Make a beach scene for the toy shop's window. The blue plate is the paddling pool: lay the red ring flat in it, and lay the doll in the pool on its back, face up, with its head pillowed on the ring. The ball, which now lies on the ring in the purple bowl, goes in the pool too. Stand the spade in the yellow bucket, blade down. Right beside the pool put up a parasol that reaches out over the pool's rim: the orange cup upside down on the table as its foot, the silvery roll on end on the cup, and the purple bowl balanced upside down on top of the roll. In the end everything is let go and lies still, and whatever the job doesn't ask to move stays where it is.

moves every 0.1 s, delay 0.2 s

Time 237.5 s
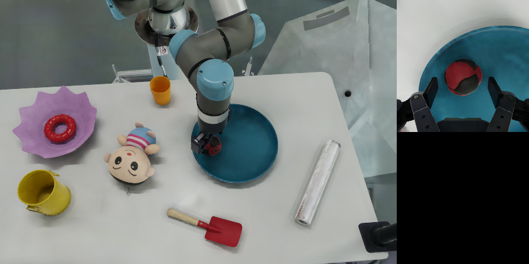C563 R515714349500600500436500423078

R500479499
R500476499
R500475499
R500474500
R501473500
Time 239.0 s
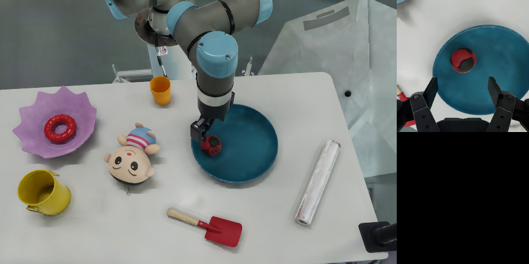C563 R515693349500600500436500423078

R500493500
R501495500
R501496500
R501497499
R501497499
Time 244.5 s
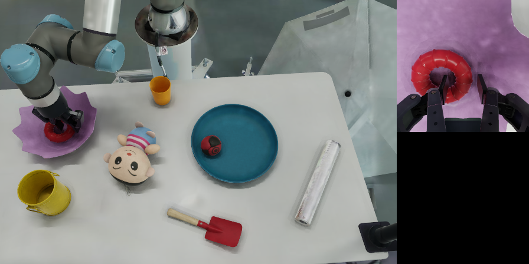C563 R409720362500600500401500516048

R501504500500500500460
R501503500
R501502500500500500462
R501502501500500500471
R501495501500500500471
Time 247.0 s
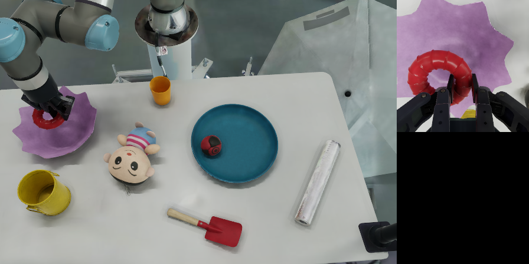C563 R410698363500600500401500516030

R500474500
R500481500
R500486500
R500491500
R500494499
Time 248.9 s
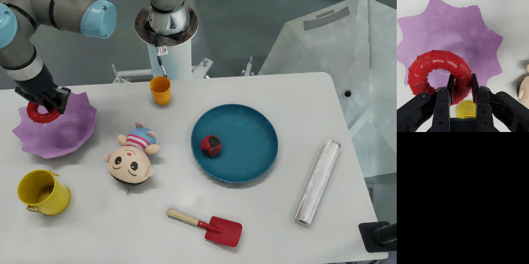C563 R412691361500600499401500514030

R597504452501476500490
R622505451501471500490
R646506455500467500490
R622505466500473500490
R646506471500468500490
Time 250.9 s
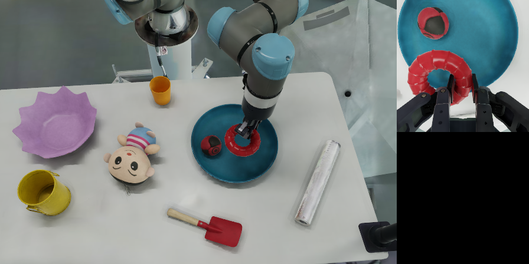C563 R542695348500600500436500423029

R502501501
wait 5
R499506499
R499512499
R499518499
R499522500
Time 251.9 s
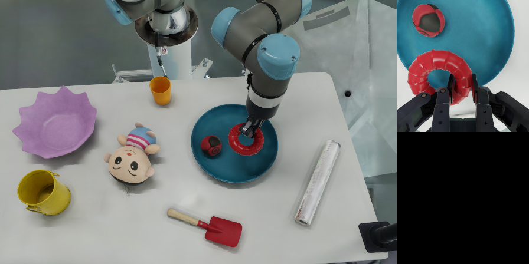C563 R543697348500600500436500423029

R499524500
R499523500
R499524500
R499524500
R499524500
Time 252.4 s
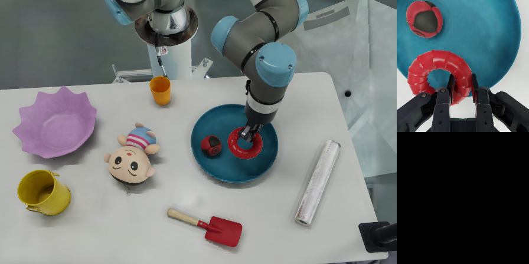C563 R543703348500600500436500423029

R499525501
R499525501
R499524501
R499524500
R499523500
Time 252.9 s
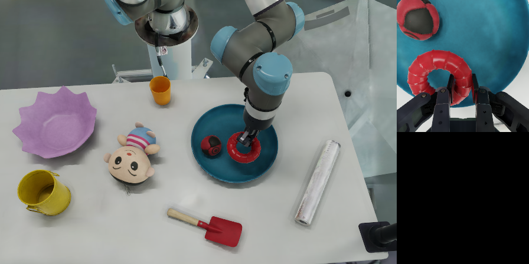C563 R543710348500600500436500423029

R499523500
R499522500
R499518500
R499516500
R499514500
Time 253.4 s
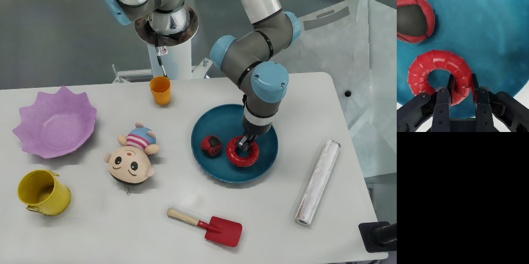C563 R543716348500600500436500423029

R499511500499500500517
R499508500499500500517
R499505500500500500517
R499503500500500500517
R500496501500500500517
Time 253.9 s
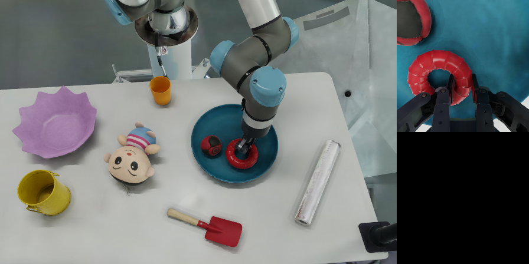C563 R543720348500600500436500423030

R500489501
R500483501
R500477500
R501476499
R501479499500500500540
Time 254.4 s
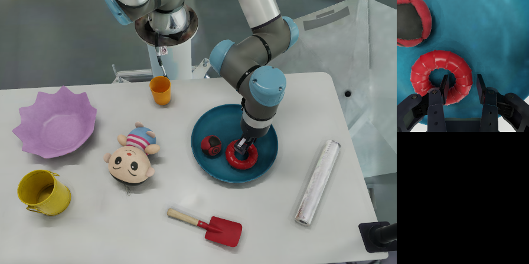C563 R543717349500600500436500423046

R500483499500500500540
R500488500500500500540
R500491500500500500540
R500494500499500500532
R501495499499500500518
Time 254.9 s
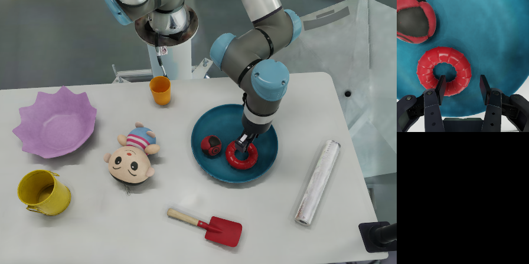C563 R543713349500600500436500423070

R501496499
R501497500
R500498500
hold
hold
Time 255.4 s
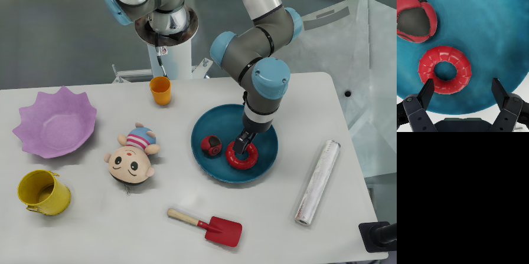C563 R543712349500600500436500423088

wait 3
R495499499499502500500
R482497496496508500500
R461492493491517499500
R437487491485527498500
R413482492479538497500
R392477496474547496500
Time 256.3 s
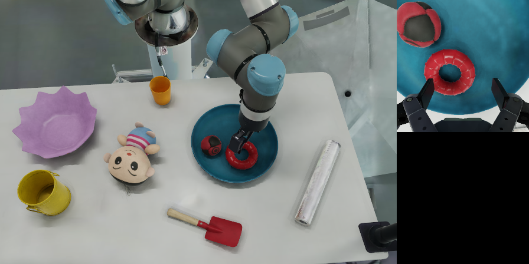C563 R535711347500600493427495432088

R376473503471554494500
R400478505477543494500
R395476512475545493500
R393475520474545491500
R388474527472548490500
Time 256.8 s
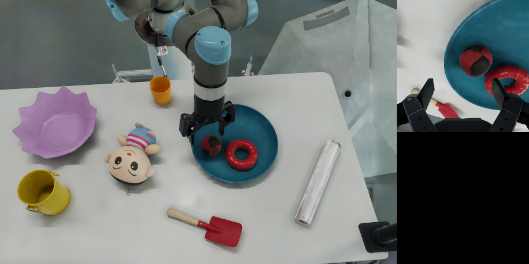C563 R503704347496594467404487476088

R391475533472547489500
R404478534475541489500
R426483529481531491500
R451489520488521494500
R472494512493512497500
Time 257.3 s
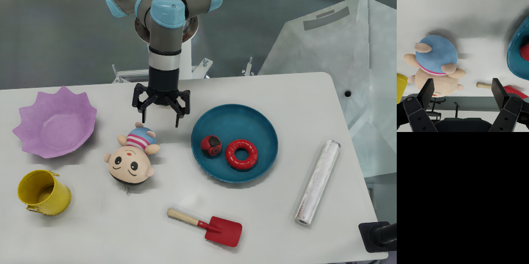C563 R475697355486585449402496519088

R485497506496506498500
R493499503498503499500
R496499501
R498500501
hold
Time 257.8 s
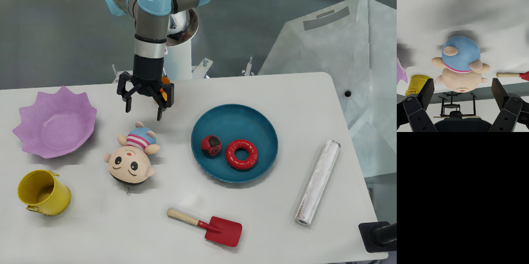C563 R468696358484582445404501529088

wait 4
R501511499
R501531499
R501541500
R500536500
R500525501
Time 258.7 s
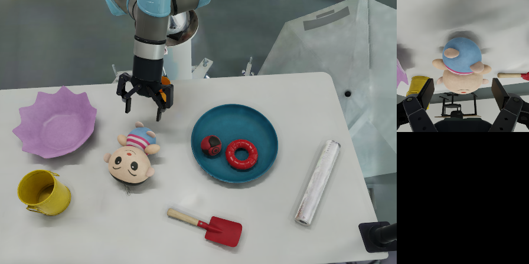C563 R468701358484582445405501530088

R500514501
R500507500
R500504500
R500502500
hold
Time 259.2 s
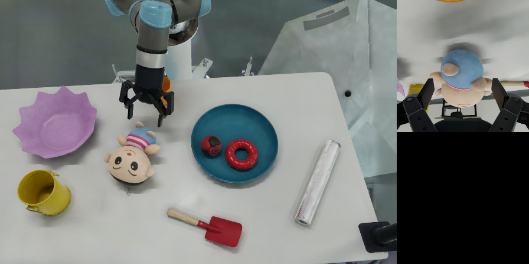C563 R468705358484582445405501530088

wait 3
R499505497
R498510493
R498514490
R497517487
R497516488
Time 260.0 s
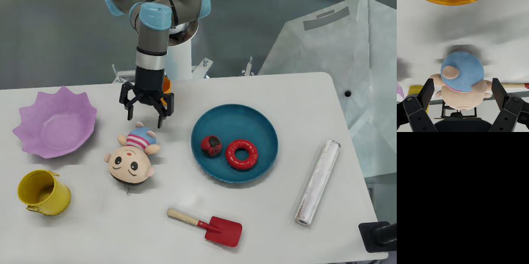C563 R467707358483582445404501530088

R497517487
R497517487
R497517487
R497517487
R497516488
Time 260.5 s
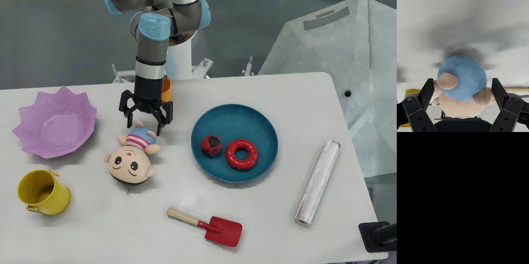C563 R466713354483582445404501530088

R498513490
R498511492
R498509493
R499506494500500500460
R499504496500500500460
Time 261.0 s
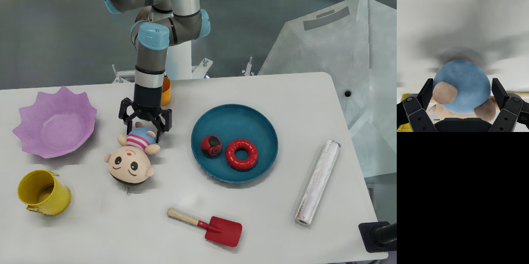C563 R466717351483582445404501530088

R500502497500500500460
R500501498
R500495498500500500460
R500488498500500500460
R500483499500500500460
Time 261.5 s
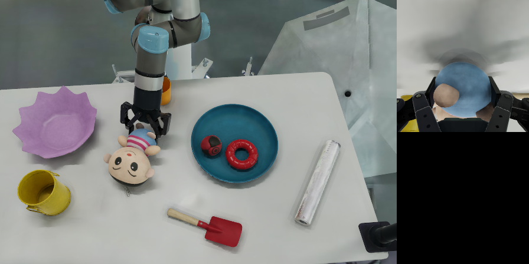C563 R465718350483582445404501530075

R500478499500500500460
R500476499
R500480499
R500486499
R500491500
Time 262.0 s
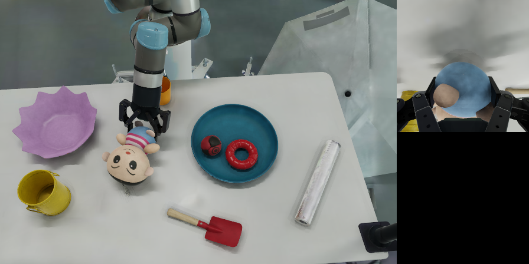C563 R465712350483582445404500530075

R500495500
R501497500
R501498499
hold
hold
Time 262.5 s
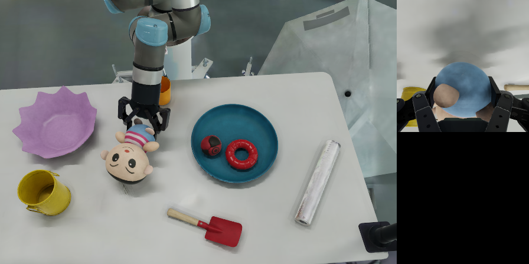C563 R465711350483582445404500530075

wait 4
R505499500499500501490
R521496498498498502490
R544491497496494503490
R572486498493491504490
R598480501490487504490
R619474507488484504490
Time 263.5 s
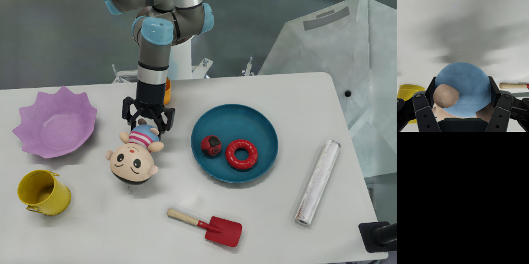C563 R472709349483580443404499527075

R633470515485482503490
R605475515488485502490
R606474523487485501490
R603473529487485500490
R603472535487485499490
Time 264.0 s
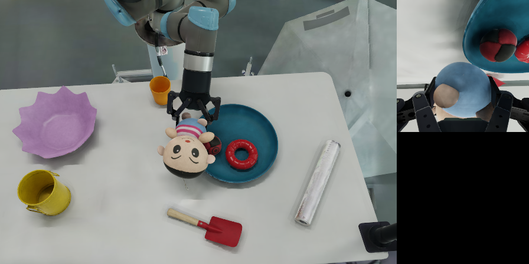C563 R507702351491572431401498511075

R593474536488486498490
R572479531490488498490
R547486522494492498490
R527492514496495499490
R514496508498498499490
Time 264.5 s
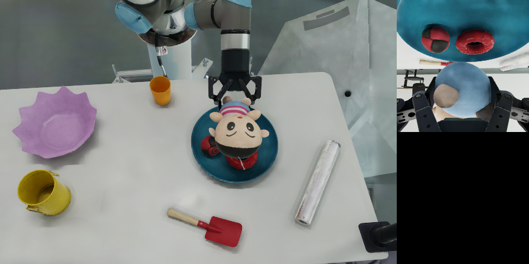C563 R534694361502563422400500497075

R506498504
R502500502
hold
hold
hold
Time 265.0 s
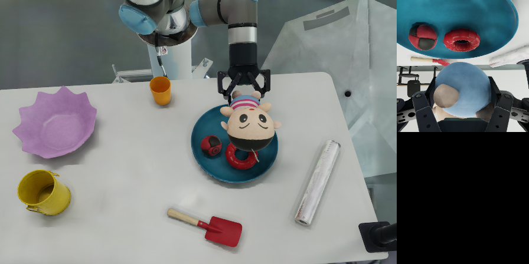C563 R537693362504561421400501495075

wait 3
R500506500
R500512500
R500517500
R499521501
R499523501
R499518501
R500518501499500500490
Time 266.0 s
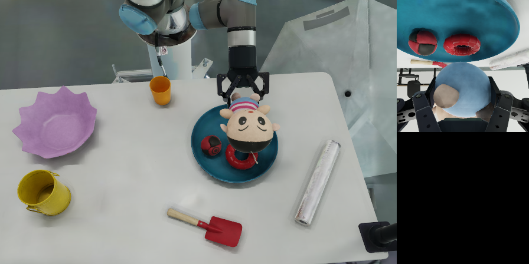C563 R537697363504561421400501495074

R500519501
R500521501
R500523501
R500524501
R500524501
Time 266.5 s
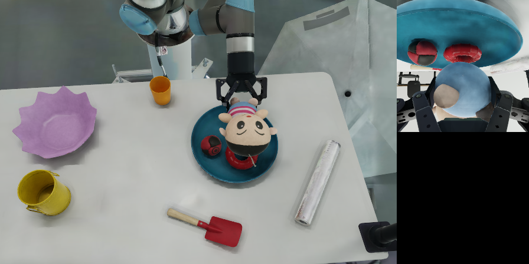C563 R537704363504561421400501495074

R500524501
R500524501
R500524501
R500523500
R500520500
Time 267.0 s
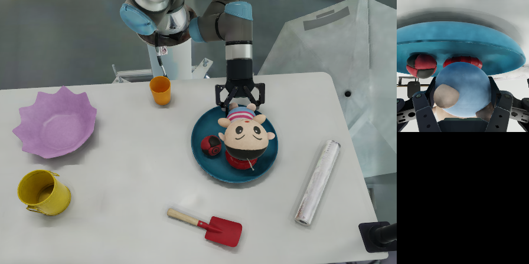C563 R537711363504561421400501495074

R501517500
R501512500499500500514
R501508500499500500514
R501504500499500500514
R501502500500499500514
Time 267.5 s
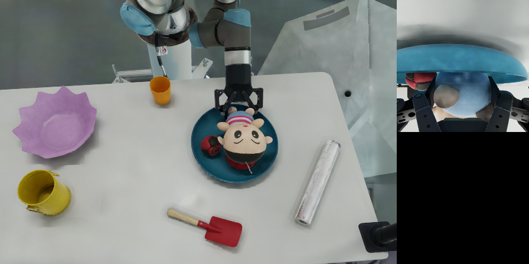C563 R537716363504560420400501495074

R501497504500499500514
R501492508
R500487512
R500484514
R499482515
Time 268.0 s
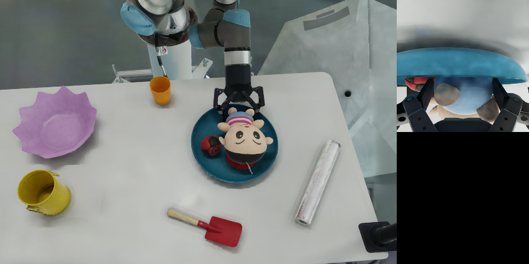C563 R537716364505560420400501495088

R499481515
R499481516
R499483514
R500483513
R500483511
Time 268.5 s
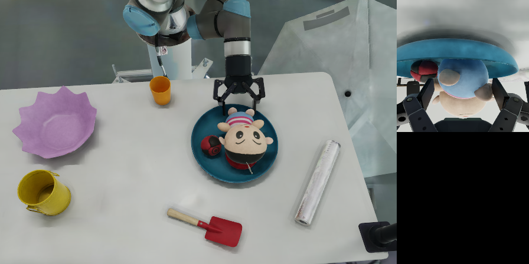C563 R537710369505560420400501495088

R500482509
R500480507
R500479505
R500477503
R499481502
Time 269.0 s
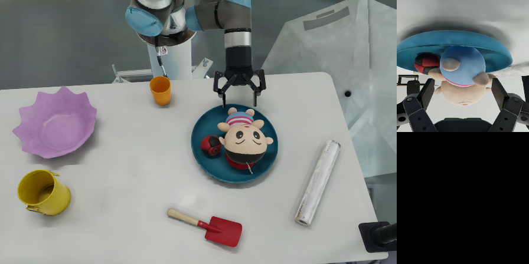C563 R537705372505560420400501495088

R500486501506502496500
R501492501513503492500
R501490501519504488500
R501486502523504486500
R501481502525504485500
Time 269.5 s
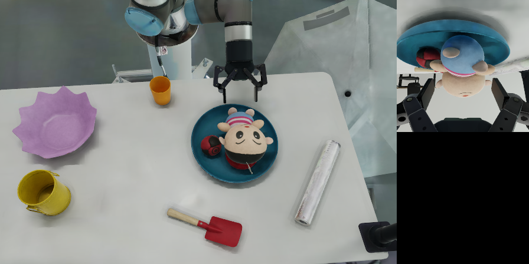C563 R537701372506567426400506497088

R500477502526505485500
R500481502520504488500
R500480502520504488500
R500479502521504488500
R500483501517503490500
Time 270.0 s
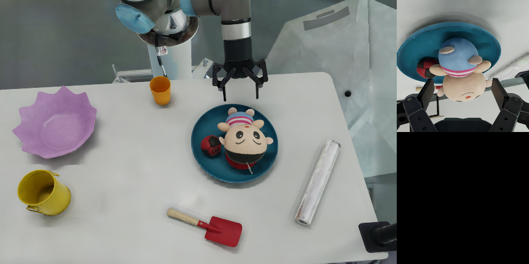C563 R537696373513580442402519504088

R500481501518503489500
R501480501520503488500
R501483501516503490500
R501481501518503489500
R501480502520504488500
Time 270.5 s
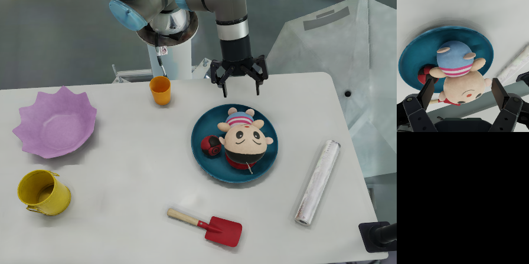C563 R537691373522589460405529512088

R500483501516503491500
R500481501518503489500
R500480502520503489500
R500478501516503491500
R500476501512502493500
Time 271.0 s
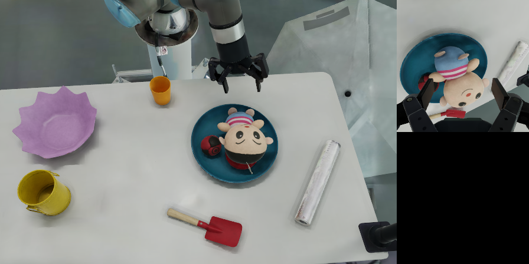C563 R537686373530592474409535521088

R500475501507501496500
R500474500503501498500
R500473500
R500473500
R500473500
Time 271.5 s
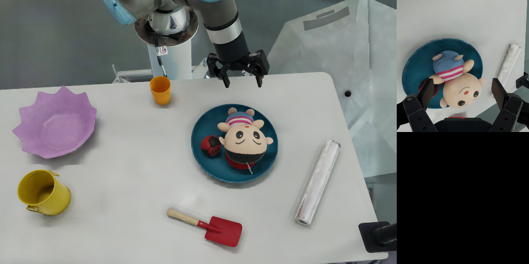C563 R537679374535592483411538526088

R500475500
R500481500
R500487501
R500492501
R499495501
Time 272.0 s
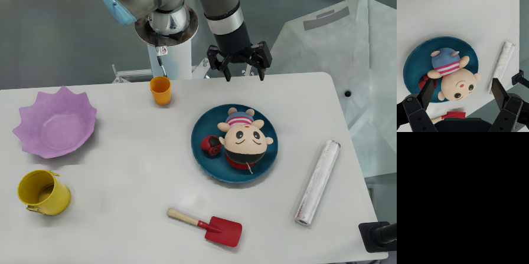C563 R537673374535592482411538526088

R500497500
R500498500
hold
hold
hold
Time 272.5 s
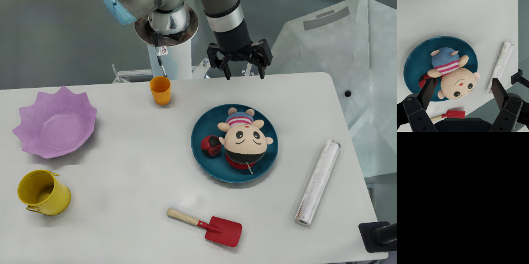C563 R537672374535592482411538526088

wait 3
R500501497501502499500
R501502487504507497500
R502505471508515494500
R501509452513525490500
R498515431517534486500
R492523412522543482500
R482533396525550478500
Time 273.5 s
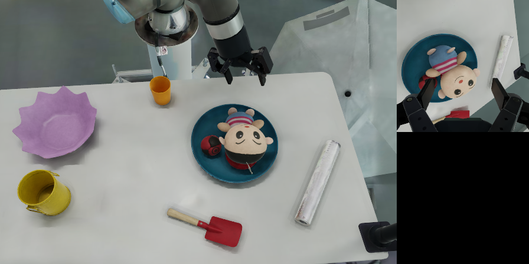C563 R538673363538591484421541546088

R469544383528554476500
R471537407522543480500
R459545404524544479500
R446553403525545478500
R431563399527548476500
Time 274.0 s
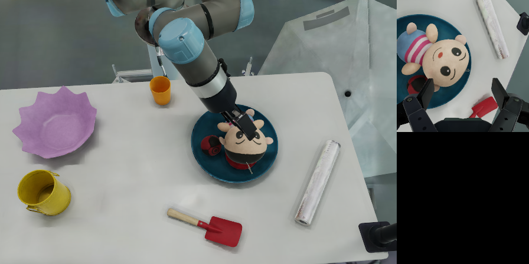C563 R532683336549586485459538583088

R442552421522538480500
R433556426522538480500
R430558435521536480500
R426559441520534480500
R431555450518531482500
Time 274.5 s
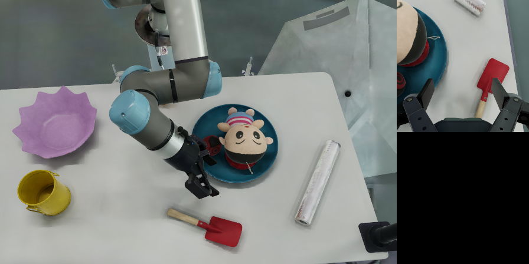C563 R514699310560578481506519598088

R444544464514523486500
R462530477509515490500
R477518487505509494500
R488510494503505497500
R494506497501502499500
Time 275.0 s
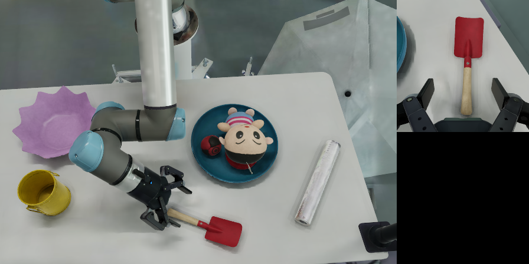C563 R497712298566571476533501594088

R497503499
R498502500
R498502500
hold
hold
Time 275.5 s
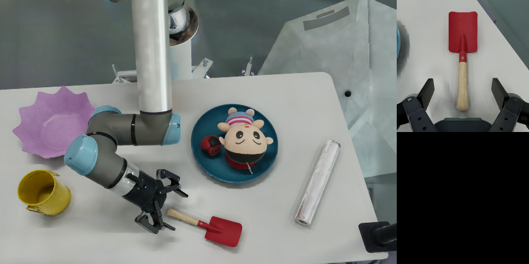C563 R496713297566571475535500594088

hold
hold
hold
R501505500500500500463
R501511500500500500463
R501516500500500500463
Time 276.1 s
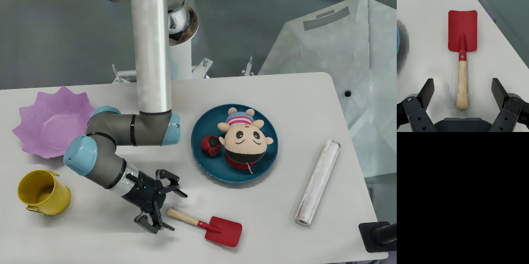C563 R495713297566571475535500594088

R501519500
R501520501501501500472
R501519501501501500486
R501517501
R501515501
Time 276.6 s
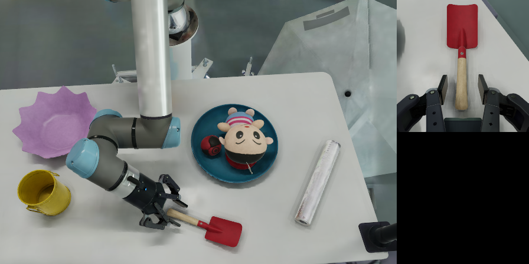C563 R495718297566571475535500594051

R501511501500500500460
R501507501500500500460
R501505501500500500460
R501503501
R501502501500500500460
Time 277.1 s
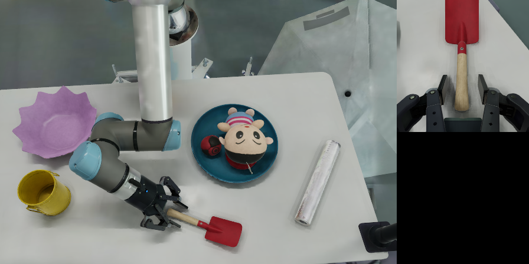C563 R495721297566571475535500594034

R501502501500500500474
R501495501500500500483
R500489501501500500483
R500484501501500500483
R500478500
